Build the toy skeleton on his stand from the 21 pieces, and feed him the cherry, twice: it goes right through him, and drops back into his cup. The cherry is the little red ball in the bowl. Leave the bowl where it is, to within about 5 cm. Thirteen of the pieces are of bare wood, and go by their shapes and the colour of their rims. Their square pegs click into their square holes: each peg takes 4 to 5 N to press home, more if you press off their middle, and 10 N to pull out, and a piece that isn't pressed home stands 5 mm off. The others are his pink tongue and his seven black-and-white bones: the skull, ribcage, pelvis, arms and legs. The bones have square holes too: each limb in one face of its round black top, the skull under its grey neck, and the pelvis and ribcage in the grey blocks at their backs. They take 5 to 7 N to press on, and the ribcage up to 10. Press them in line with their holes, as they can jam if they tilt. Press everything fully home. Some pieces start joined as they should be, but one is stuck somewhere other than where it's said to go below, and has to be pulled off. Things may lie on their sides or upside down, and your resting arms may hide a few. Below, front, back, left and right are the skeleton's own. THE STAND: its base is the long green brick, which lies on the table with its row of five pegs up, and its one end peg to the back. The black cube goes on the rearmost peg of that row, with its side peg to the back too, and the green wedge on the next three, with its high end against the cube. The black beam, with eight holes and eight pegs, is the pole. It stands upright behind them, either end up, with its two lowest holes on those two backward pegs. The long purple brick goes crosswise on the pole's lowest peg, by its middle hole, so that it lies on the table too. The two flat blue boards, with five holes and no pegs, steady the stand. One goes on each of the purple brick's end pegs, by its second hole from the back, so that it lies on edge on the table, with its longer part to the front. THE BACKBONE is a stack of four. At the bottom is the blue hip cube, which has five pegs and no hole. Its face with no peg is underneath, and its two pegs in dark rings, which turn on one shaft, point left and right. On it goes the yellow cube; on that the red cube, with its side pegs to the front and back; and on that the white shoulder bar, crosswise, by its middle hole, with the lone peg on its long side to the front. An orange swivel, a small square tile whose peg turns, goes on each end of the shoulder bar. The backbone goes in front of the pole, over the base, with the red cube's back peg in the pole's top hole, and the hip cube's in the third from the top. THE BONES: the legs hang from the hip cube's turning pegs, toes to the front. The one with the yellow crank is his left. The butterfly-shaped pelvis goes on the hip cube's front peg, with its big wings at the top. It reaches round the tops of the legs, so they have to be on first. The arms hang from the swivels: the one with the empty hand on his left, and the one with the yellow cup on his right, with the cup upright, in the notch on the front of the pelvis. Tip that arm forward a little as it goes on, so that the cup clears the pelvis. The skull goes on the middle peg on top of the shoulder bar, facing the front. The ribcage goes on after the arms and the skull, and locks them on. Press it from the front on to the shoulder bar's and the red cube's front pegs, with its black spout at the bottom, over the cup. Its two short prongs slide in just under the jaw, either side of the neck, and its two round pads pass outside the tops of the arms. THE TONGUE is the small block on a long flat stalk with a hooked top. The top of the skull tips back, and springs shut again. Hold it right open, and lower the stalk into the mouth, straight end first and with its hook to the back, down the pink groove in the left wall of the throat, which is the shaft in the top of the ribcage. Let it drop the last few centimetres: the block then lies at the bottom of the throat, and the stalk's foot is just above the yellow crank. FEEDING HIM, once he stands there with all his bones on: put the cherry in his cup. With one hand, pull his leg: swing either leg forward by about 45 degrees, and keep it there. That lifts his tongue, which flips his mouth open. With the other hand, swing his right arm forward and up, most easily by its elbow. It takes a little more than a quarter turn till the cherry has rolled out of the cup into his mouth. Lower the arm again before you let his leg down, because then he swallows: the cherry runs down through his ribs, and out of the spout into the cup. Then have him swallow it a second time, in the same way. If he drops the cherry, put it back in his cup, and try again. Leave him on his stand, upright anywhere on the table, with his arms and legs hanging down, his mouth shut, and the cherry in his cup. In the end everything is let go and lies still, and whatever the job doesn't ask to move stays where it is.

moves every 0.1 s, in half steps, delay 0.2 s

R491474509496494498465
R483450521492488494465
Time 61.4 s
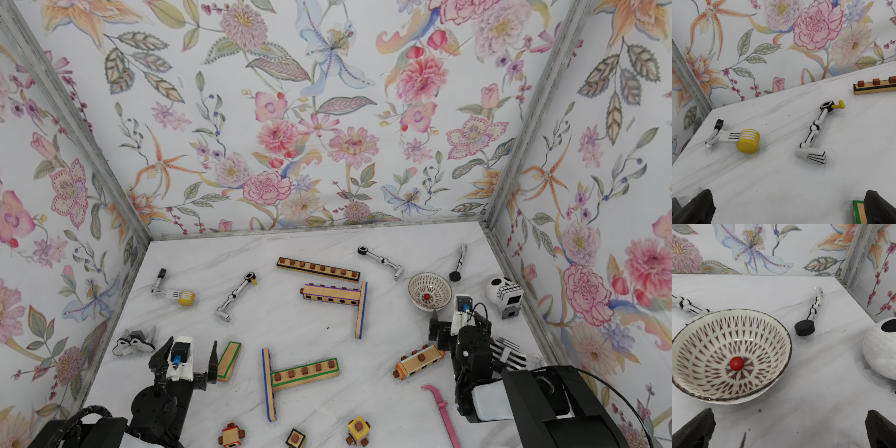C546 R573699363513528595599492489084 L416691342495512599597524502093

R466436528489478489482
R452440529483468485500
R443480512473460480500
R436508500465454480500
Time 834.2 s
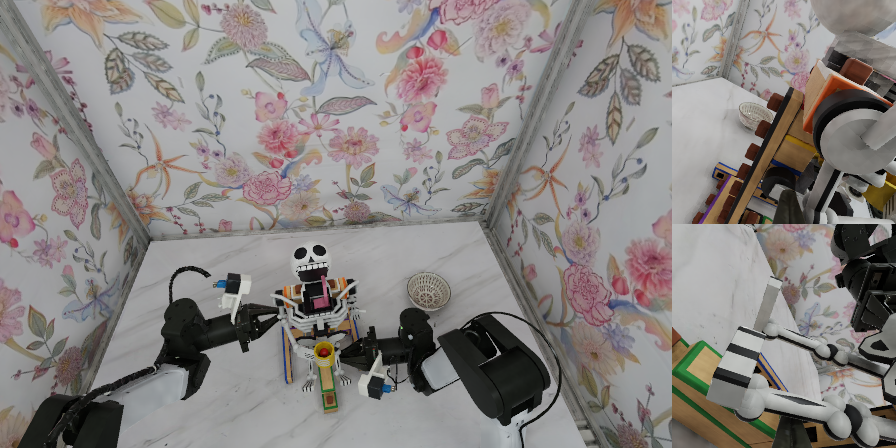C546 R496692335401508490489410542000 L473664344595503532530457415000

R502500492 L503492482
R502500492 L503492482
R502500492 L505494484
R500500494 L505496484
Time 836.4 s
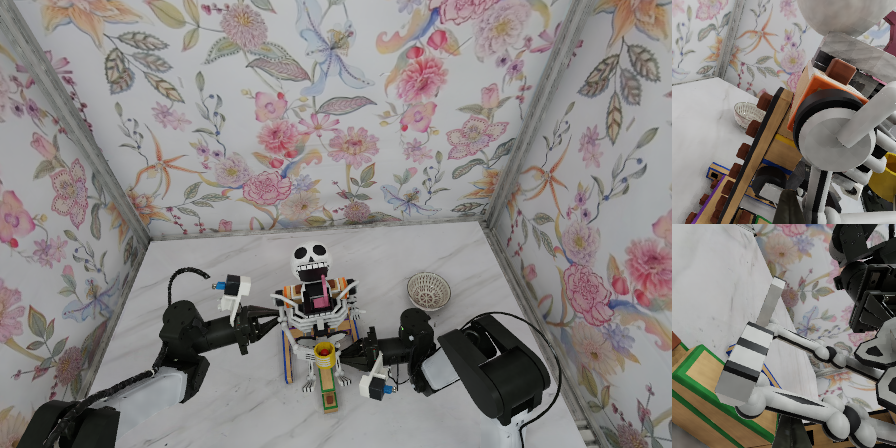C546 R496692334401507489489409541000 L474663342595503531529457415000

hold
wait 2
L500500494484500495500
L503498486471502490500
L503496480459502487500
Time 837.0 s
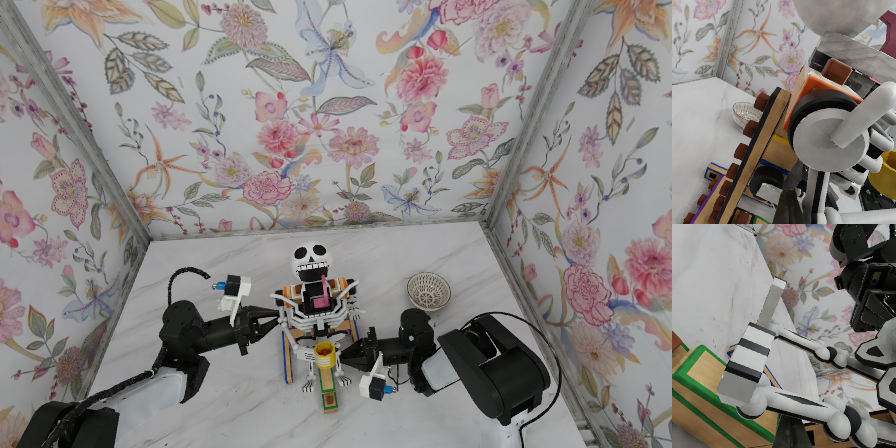C546 R496692334401507489489410541000 L474663341595502530528455415000

L503494480453500485500
L503492482449500485500
L501492484445498485500
L501492486443498484500
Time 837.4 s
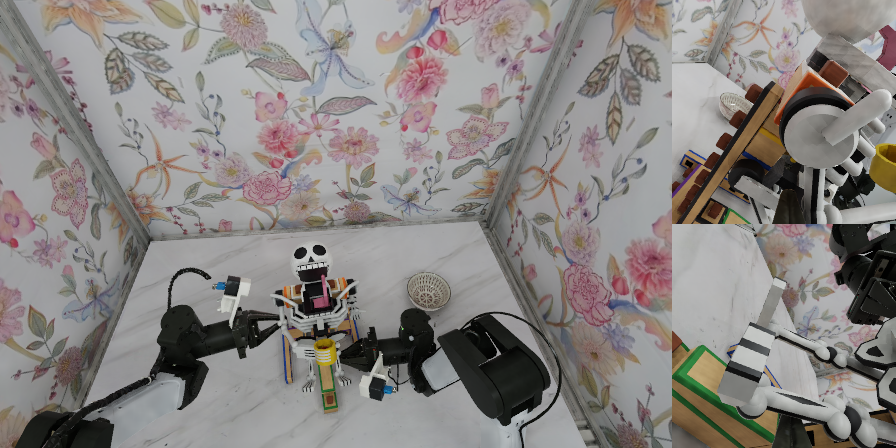C546 R496692334401507489489410541000 L475661336596502528522435428000

L501490488443496484500
L501490490443496484500
L500490494443496484500
L500490494443496484500
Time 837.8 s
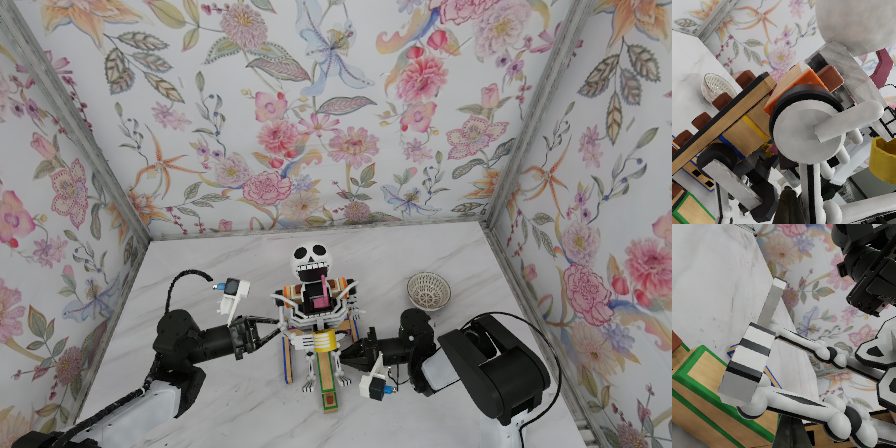C546 R496692334401507489489410541000 L475658333596502527517419444000

L500488496443496484500
L498488496443496486500
L498486498445496487500
L498486502451496487500
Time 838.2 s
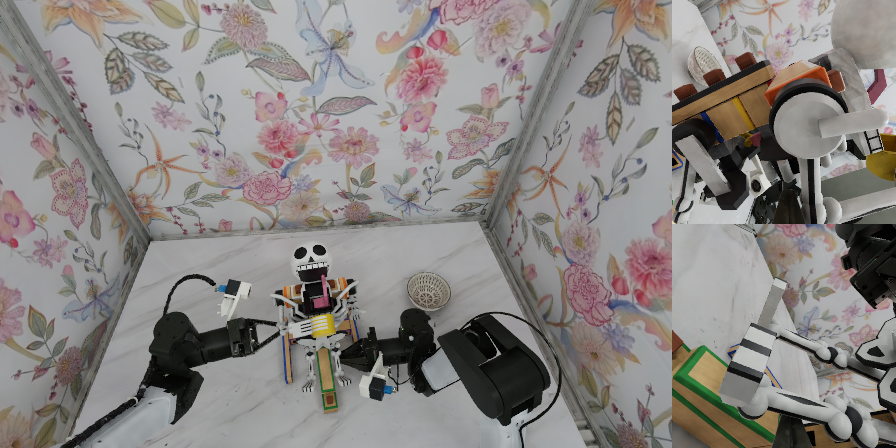C546 R496692334401507488489410541000 L476656330597502525510406468000

L500484506457496487500
L500482508461494490500
L497478510463494490500
L497474512465494490500
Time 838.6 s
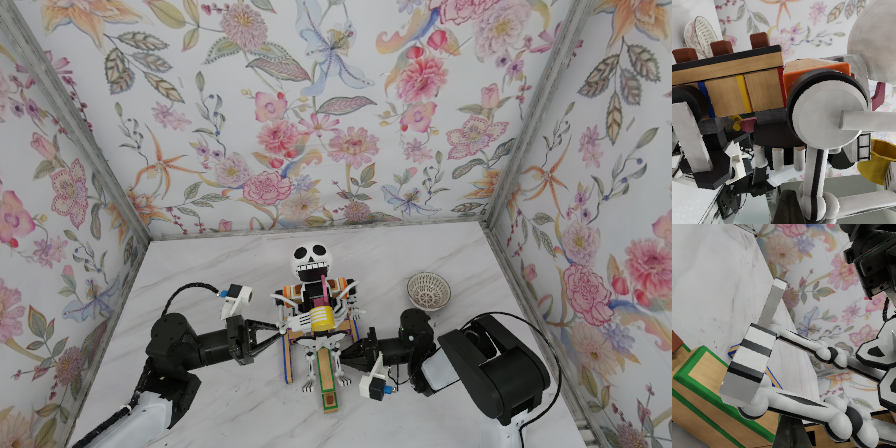C546 R496692334401507488489410541000 L476655328597503524505400491000

L497470514467494488500
L497466516469494488500
L497462516469494488500
L497460518469492488500
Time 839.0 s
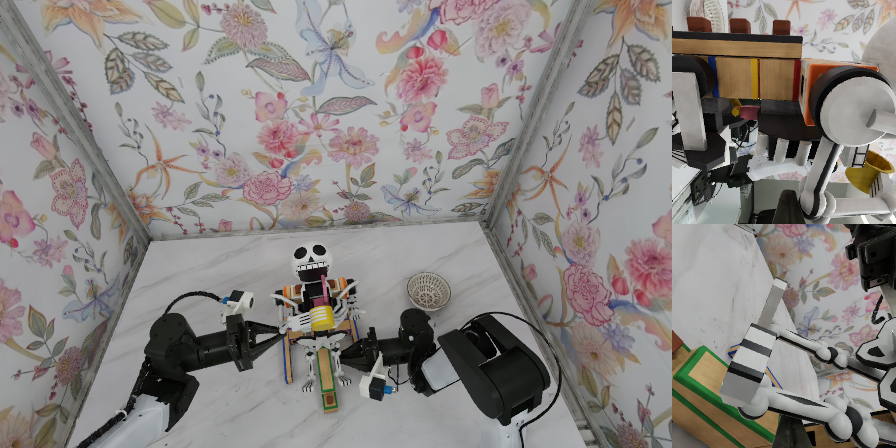C546 R496692334401507488489410541000 L476653327597503523501401511000

L497460518469492488500
L497466520481492491500
L497474522490492493500
L497478522496492496500
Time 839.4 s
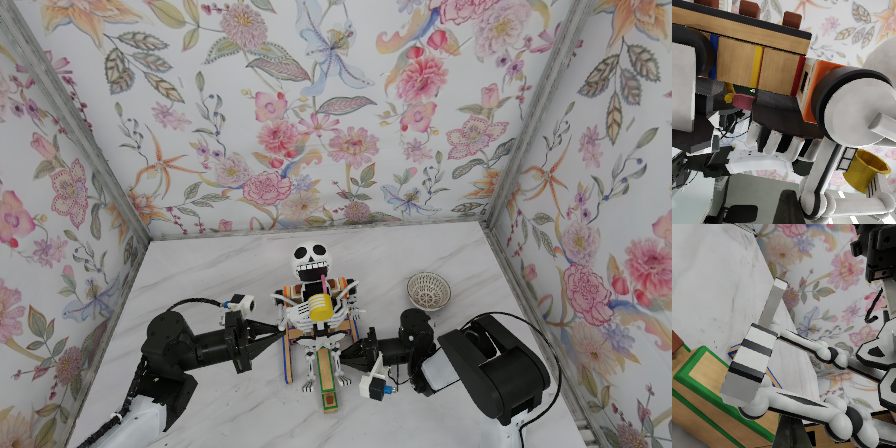C546 R496692334401507488489410542000 L476650327597503523496404527000

L497478522500492498500
L497478522504492498500
L497478522504492498500
L497478522506492498500
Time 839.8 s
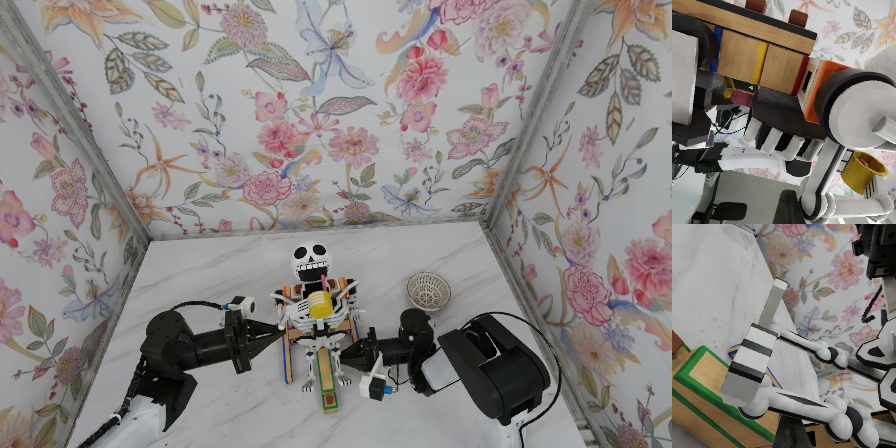C546 R496692334401507488489410542000 L476650327597503523495405531000

L497478522506492498500
L497478522506492498500
L497478522506492498500
L497478522506492498500
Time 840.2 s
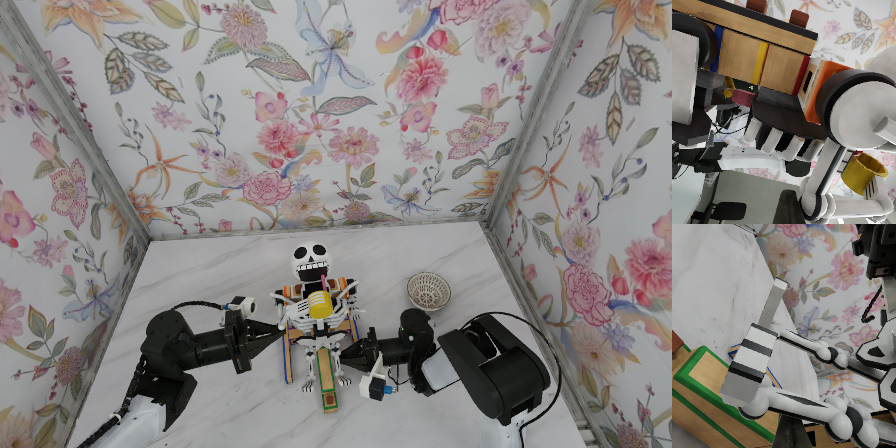C546 R496692334401507488489410542000 L476650327597503523495405531000

L495482520506492498500
L495492518502494500500
L497500512
L497502510
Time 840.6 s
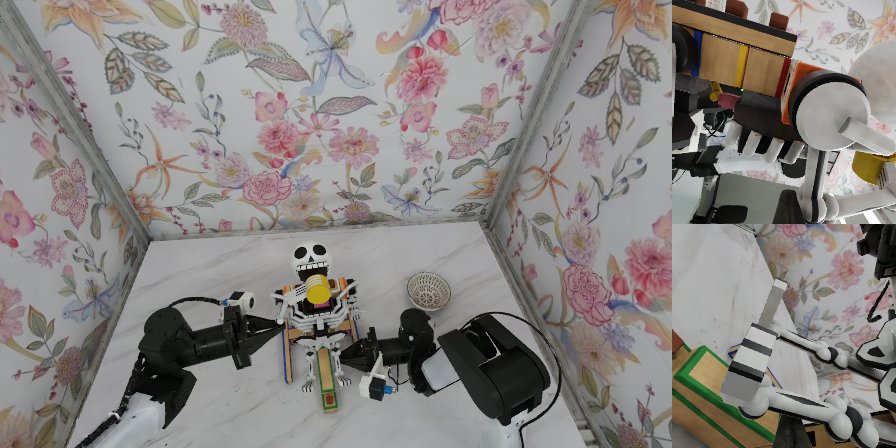C546 R496692334401507488489410542000 L476647328597501524494404528000

L498504508
L498506508
L498506508
L498506508
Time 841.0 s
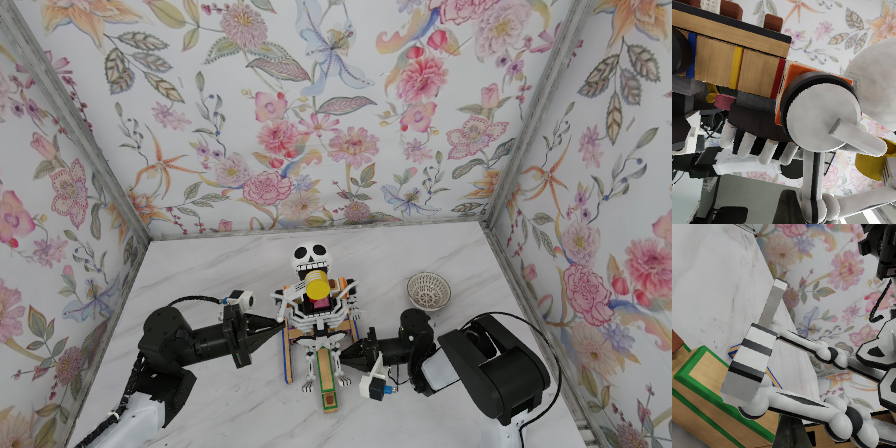C546 R496692334401507488489410542000 L476647328597501525494404528000

L498506508
L498506508
L498506508
L500504508
L500504506
L500504506
L498504506
L498504506
L498504506
L500504504
L500504504
L500504504
L498504504
L500504504
L500504502
L500504502
L498504502
L498504502
L500504502
L500512502516498505500
L500518504529498510500
L498526506543498513500
L498532504549498515500
L498534504553500515500
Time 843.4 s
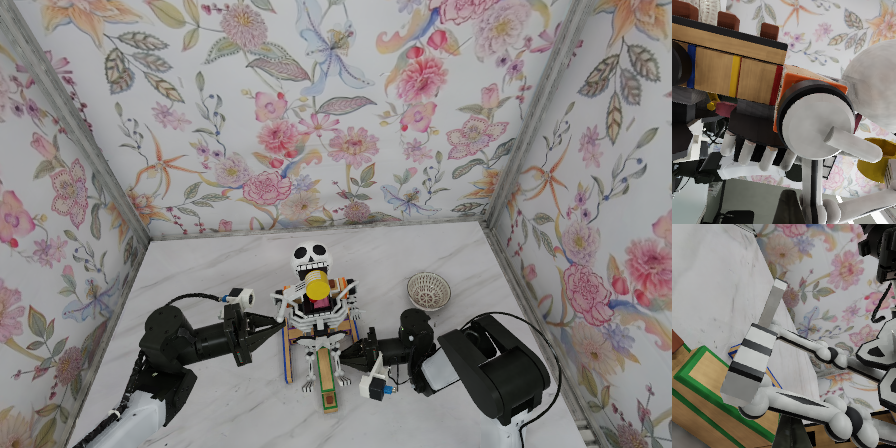C546 R496692334401507488489410542000 L476648329597502526497402520000

L498538502555500515500
L496538504557500516500
L496536502557500518500
L494532502559500518500
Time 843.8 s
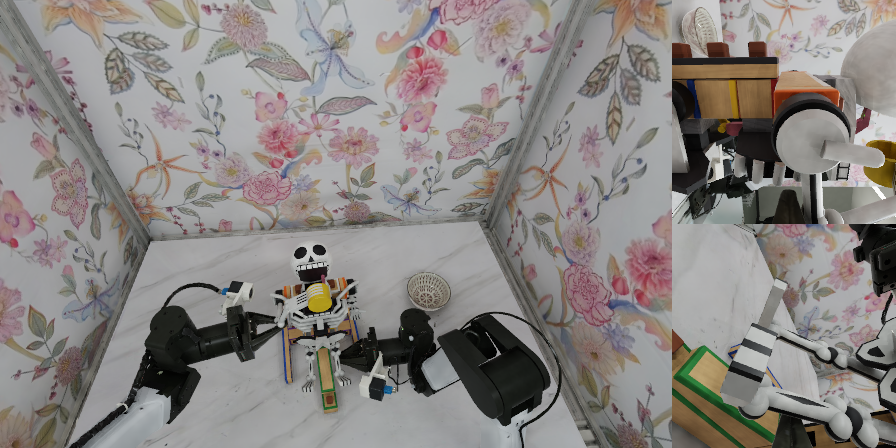C546 R496692334401507488489410542000 L477652331596502526504400496000

L494530504559500518500
L494532506559500516500
L494534506557500516500
L492530505559502516500
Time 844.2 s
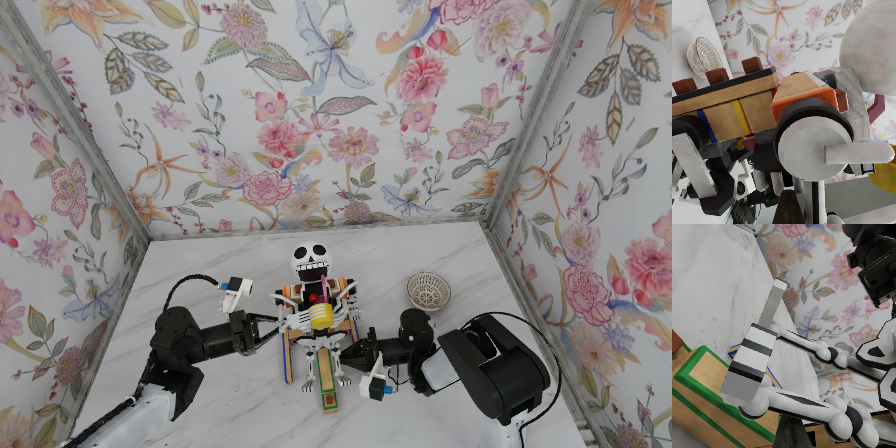C546 R496692334401507488489410542000 L476656333596503528512406467000

L492526505559502518500
L492522505561502518500
L494520506561502518500
L496516508561504518500
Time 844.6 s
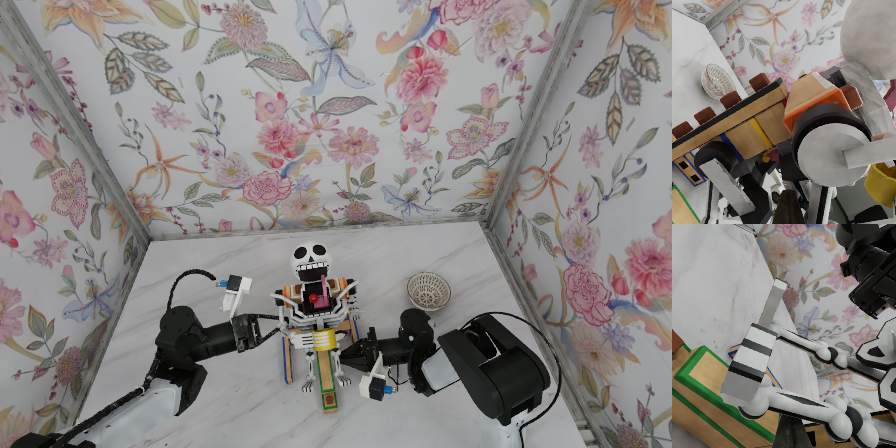C546 R496692334401507488489410542000 L476659336595504530519417448000

L495514510561504518500
L495508512563506516500
L495502512563506516500
L495500512563506516500
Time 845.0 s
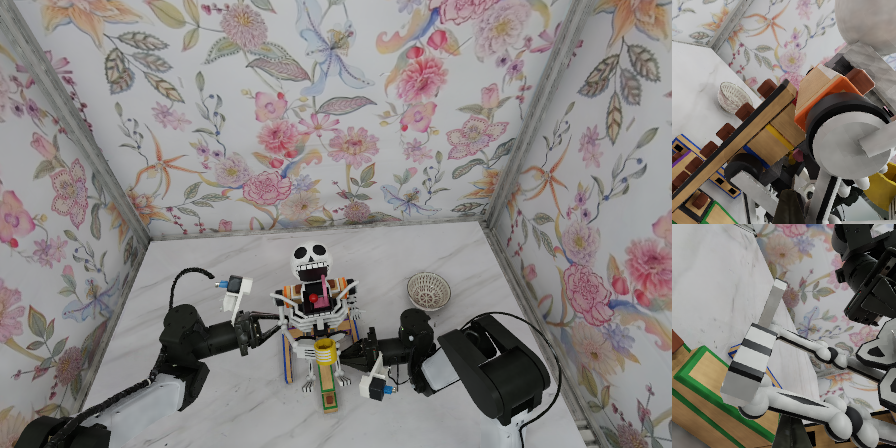C546 R496692334401507488489410542000 L475663340595504531526434430000

L495498510563506516500
L495498510563506518500
L495498512563506518500
L495498512561506518500
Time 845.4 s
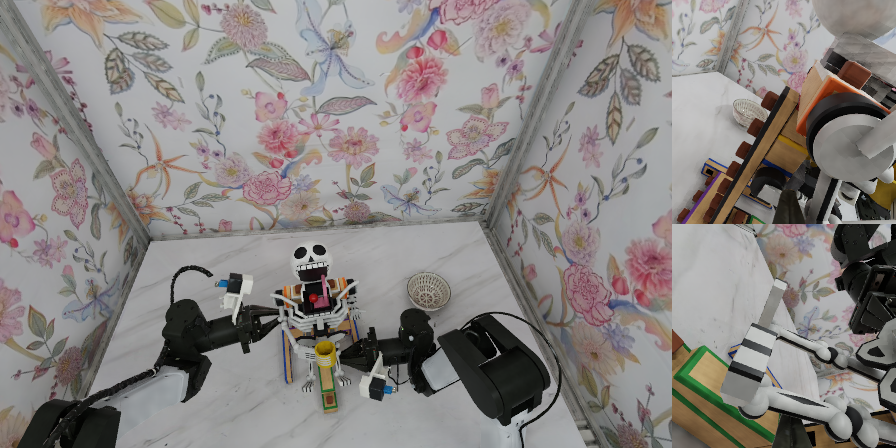C546 R496692334401507488489410542000 L474663343595503532530457415000

L495500514559506518500
L495500512547506513500
L495498510535506510500
L496498508526504508500
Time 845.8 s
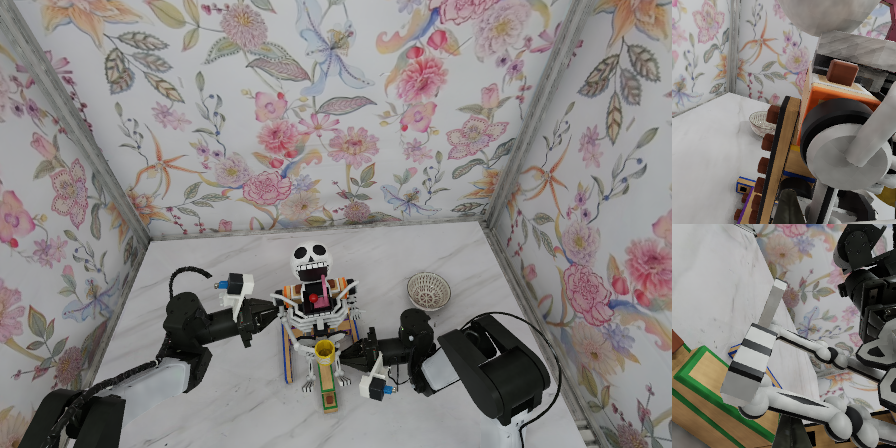C546 R496692334401507488489410542000 L474662347595502532532484407000

L496498508520504505500
L493502510516504505500
L494508508510504505500
L494508504506504504500
